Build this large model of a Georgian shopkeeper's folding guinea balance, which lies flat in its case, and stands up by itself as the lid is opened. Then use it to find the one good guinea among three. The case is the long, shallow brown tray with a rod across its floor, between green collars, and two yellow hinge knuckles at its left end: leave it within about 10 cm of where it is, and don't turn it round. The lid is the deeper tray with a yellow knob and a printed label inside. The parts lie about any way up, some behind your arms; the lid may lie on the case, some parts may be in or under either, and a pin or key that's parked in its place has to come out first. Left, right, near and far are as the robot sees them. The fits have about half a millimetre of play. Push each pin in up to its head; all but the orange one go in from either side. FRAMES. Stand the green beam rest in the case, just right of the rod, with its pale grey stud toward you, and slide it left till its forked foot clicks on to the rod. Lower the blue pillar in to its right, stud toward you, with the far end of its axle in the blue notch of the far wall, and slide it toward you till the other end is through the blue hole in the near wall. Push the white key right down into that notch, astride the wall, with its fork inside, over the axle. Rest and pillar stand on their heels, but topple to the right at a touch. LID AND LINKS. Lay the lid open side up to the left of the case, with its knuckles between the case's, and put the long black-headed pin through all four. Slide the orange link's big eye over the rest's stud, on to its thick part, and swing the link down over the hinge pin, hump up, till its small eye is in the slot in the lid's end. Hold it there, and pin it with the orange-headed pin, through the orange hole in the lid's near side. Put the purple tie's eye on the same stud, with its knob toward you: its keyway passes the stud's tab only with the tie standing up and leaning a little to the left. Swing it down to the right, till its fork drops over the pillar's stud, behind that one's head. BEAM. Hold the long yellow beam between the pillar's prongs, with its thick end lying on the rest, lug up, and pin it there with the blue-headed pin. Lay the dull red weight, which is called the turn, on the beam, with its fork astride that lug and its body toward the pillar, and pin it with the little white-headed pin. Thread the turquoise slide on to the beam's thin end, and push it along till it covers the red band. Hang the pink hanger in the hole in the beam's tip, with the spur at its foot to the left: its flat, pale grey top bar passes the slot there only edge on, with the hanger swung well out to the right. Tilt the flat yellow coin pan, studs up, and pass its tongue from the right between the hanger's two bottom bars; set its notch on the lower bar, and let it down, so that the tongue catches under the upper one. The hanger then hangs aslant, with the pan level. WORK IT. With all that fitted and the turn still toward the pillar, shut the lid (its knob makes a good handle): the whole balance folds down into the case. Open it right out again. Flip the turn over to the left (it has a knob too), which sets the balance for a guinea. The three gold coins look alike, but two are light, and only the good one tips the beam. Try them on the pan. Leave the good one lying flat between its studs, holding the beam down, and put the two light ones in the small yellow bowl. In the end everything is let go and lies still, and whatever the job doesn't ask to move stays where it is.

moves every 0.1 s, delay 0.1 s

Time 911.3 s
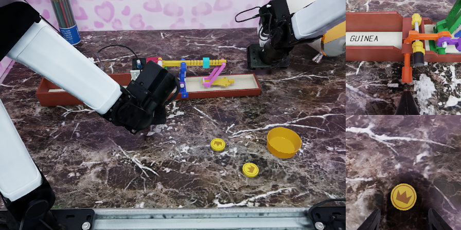C545 R564630432503579561600499497058 L479624381496565576600502504000

R500497515504501501500
R500499515504501501500
R500500514503501500500
R500499514503501500500
R500497513503501500500
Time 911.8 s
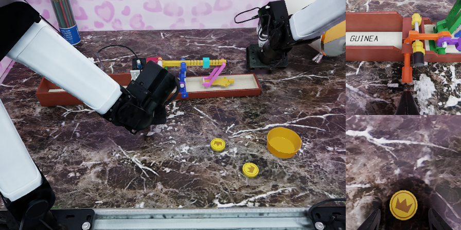C545 R564631435503578562600499497058 L479624381496565576600502504000

R500497510
R501497509
R501497508
R501497508
R501497508
R501498507
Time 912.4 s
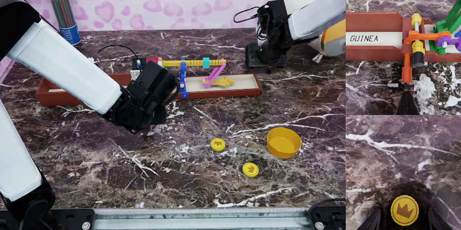C545 R564631436503578563600499497058 L479624381496565576600502504000

R501498505
R501497503
R501498502
R501498501
hold
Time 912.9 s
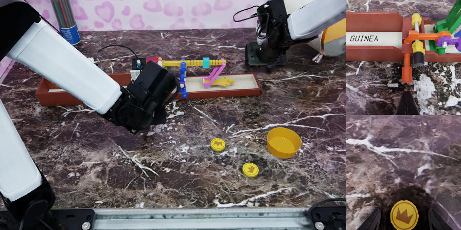C545 R564631437503577564600499496058 L479624381496565576600502504000

hold
R500499500500500501495
R499499500500499501495
R500499500500499501490
R499499500500499500490
R498499500500499501490
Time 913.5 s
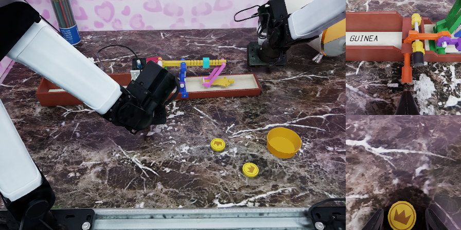C545 R565631437504577564600499496046 L479624381496565576600502504000

R497499500500499501490
R498500499500499501490
R498499500500499500490
R498499500500500500490
R499500499500500500490
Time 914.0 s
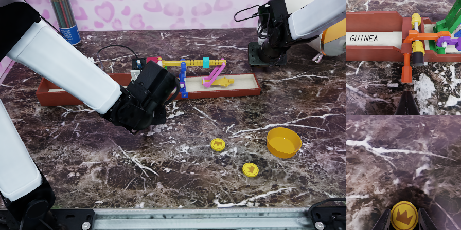C545 R564631437503577564600499496032 L479624381496565576600502504000

R499500500500500500495
R500500500500500500495
R500499500500500500495
R500500500500500500505
R500500500
hold
L503499499
L507498499
L509497499
